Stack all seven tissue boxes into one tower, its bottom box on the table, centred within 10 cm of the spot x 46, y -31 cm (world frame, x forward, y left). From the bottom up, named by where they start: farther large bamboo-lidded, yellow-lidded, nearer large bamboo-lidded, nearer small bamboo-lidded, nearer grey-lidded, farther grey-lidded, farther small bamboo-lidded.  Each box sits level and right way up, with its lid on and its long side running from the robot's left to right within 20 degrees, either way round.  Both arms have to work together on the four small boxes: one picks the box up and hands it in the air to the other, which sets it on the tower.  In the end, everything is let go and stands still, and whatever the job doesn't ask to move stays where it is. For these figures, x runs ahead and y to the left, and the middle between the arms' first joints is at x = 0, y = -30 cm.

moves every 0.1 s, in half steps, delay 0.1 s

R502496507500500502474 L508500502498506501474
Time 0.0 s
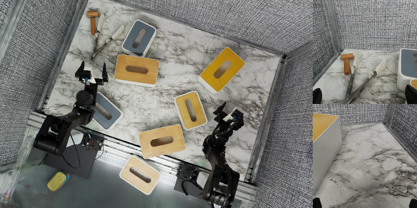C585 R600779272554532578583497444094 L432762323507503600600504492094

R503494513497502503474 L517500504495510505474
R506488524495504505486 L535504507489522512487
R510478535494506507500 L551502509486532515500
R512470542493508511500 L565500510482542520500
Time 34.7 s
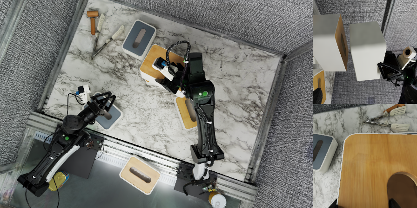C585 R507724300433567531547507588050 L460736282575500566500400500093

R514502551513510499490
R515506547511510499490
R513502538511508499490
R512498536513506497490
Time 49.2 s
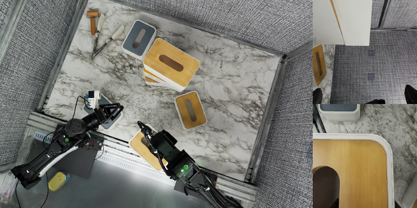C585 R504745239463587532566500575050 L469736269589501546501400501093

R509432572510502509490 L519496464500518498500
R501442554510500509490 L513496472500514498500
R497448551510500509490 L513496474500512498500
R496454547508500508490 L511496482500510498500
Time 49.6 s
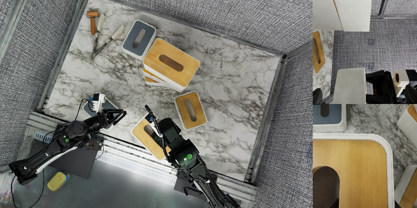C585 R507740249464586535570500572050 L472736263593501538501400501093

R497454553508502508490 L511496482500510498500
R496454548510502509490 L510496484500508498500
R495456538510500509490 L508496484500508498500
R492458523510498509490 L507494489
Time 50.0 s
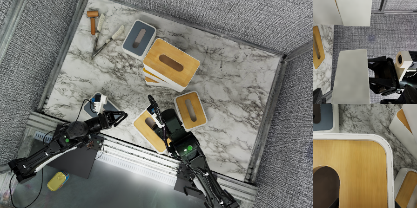C585 R508739257465586536572501570050 L473737261594501534501400501093

R491458520510498509490 L504494493
R489460520510498509490 L504494493500504498500
R490460524510500509490 L506494493
R491462527510500509490 L506494493
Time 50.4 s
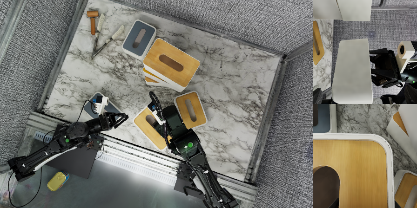C585 R509738259465586536572501569050 L474737259595502531501400501093

R491460527510500509490 L506494493500504498500
R491460529510500509490 L504492493
R488458522510498509490 L502492499
R488460515510498509490 L502492499
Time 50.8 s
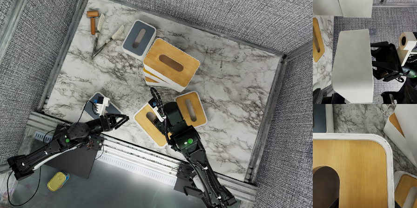C585 R509739263465586536573501568050 L475737258596502529502400501093

R487460509511498507490 L502492500
R488460507511498507490 L500490500
R488460507511498507490 L500490502
R490462508511498507490 L500490502
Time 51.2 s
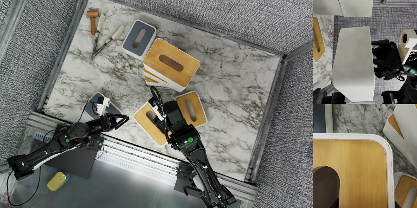C585 R509738263465586536573501568050 L475737258596502529502400501093

R490468506509498506490 L500490502
R493482502505498505490 L500492500
R496490501 L500494500
R498494501 L500496502
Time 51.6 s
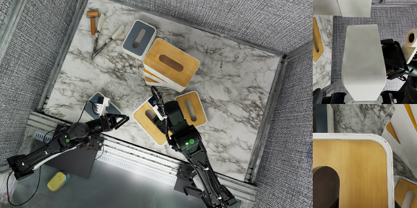C585 R508734264463584539573501568050 L475736258596501529501400501093

R498494501
R498494501
R498494501
R500496502
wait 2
L515498500496502499500
L527498499492504498500
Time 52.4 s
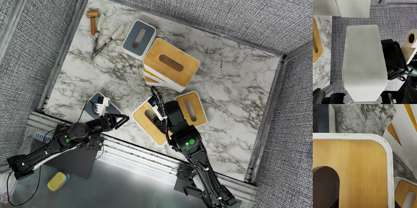C585 R508734264462584539573501569050 L475736258596501529501400501093

L531498500491502496500
L526490502495500495500
L517480506500498492500
L515480508502498492500
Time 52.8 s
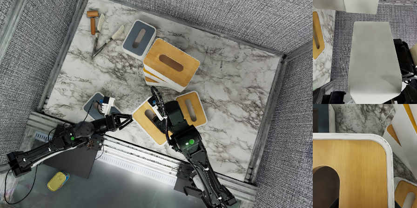C585 R508734264462584539573501569050 L480738258596504527503400506093

L515480508502498492500
L517480506502498492500
L517480506503498495500
L512480503503498495500
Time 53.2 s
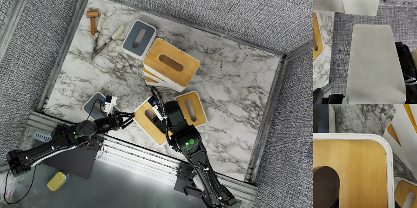C585 R508734264462584539573501569050 L483739259596504527502400507093

L503478503504498493500
L500478502504498493500
L498480501503500495500
L498486501
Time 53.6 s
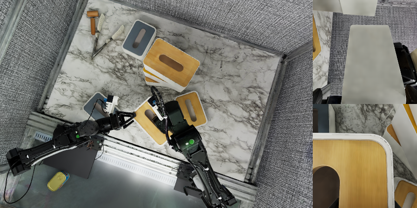C585 R508734264462584539573501569050 L484738259596502527501400506093

L498486500503500497460
L500488500503500497460
L500490500500500498470
L500502500500500502485
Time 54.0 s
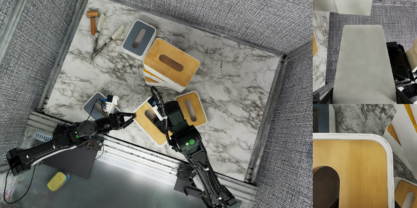C585 R508734264462584539572501569050 L484736259596500527499400505060

L500500500500500500485
L500502500500500502485
hold
hold
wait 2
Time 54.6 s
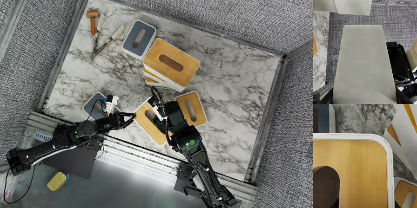C585 R508734264462584539572501569050 L484736259596500527499400504060

hold
R500502500500500500517
R500502500500500500517
R500502500500502500513
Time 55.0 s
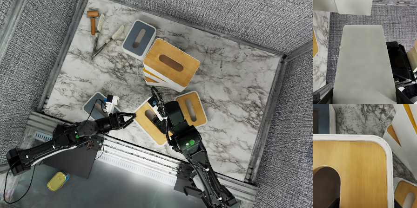C585 R507733264461583540572501569058 L484737259596503527501400505060

R503512497495502497500 L500482500502500492490
R505518495493502494500 L500470500505500487490
R507518496493502494500 L498466500506500485490
R507518496493502494500 L498466500506500485490
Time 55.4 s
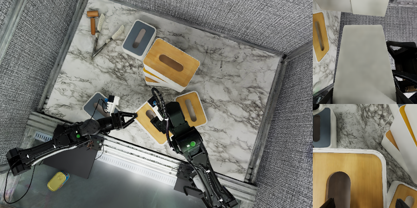C585 R507731265459581542572500569065 L485741259596509527507401508060

R507518496493502494500 L498470500505500487490
R507510496495500495500 L498478500504500491490
R507500496495500495500 L500488500
R507486496
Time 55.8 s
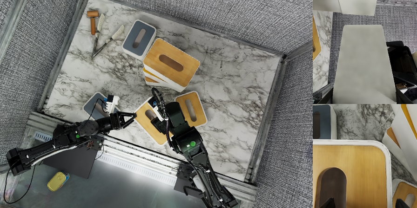C585 R508732263461583540572501569065 L484737259596502527501400505060

R505472497
R508460494 L500506500
R511454490 L500506500
R516450487 L500506500
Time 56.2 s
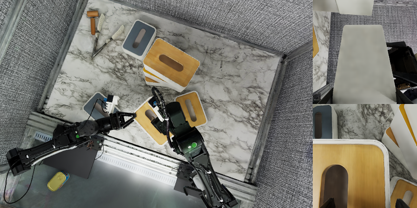C585 R508727263461583540572501569065 L484736259596501527500400505060

R518444486 L500506500
R538448495499510498500 L500506500
R556454506500520498500 L500506500
R576474519502530499529 L500504500
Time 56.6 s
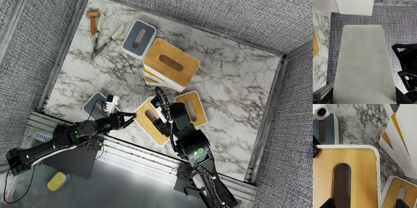C585 R511717263461581543574500567065 L484736259596501527500400505060

R581486531502536499529 L500504500
R565494527502530499516 L500504500
R567494529506532500500 L500504500
R573494531508534500500 L500504500
